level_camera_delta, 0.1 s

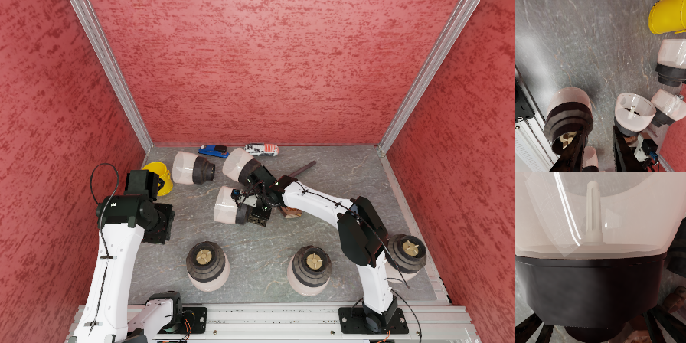R 4 810 467, -31 92 24, 22 -18 96, 94. L -253 657 316, -1 95 31, 8 -31 95, 32. Camera 882, 1 78 62, 100 -1 0

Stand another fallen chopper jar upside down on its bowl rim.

R497515499500499499501 L500500500500500500499
